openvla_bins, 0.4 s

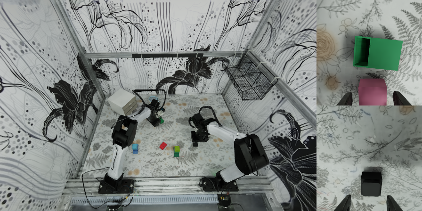R 265 244 893, -2 60 80, 100 0 3, 47. L -24 137 1018, 20 48 85, 68 56 -47, 48. Camera 906, -1 -64 -77

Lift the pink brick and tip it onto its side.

128 128 128 128 128 128 133 128 128 128 128 128 128 133
